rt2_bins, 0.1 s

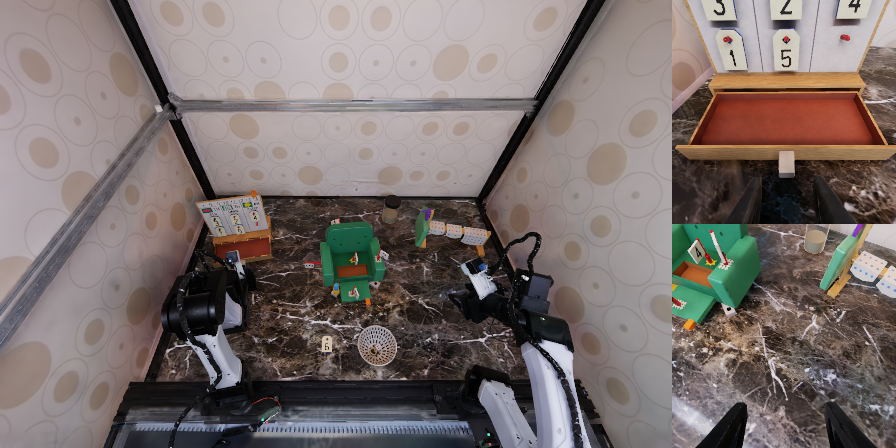R 222 -281 178, 66 34 -67, 47 -88 1, 55. L 380 377 39, 91 18 -37, 20 -98 -1, 39. Camera -123 63 884, 64 -1 -77, -1 -100 1

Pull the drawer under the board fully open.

0 128 128 128 128 128 128 108 129 128 127 128 128 128 153
